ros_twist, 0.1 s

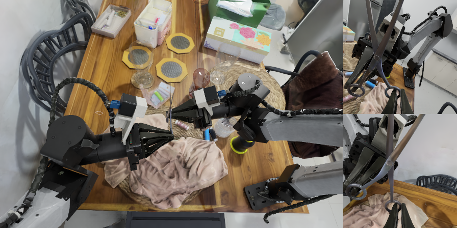R 250 -6 210, 7 100 0, 98 -7 17, 7. L 188 19 232, -5 -100 -2, -90 3 44, 7. Camera 69 76 596, 42 -19 -89, -26 -96 9

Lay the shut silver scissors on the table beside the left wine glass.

right_twist: {linear: {x: 0.000, y: 0.000, z: 0.000}, angular: {x: 0.00, y: 0.00, z: 0.00}}
right_gripper: {position: 0.000}
left_twist: {linear: {x: 0.000, y: 0.000, z: 0.000}, angular: {x: 0.00, y: -0.02, z: 0.01}}
left_gripper: {position: 0.000}
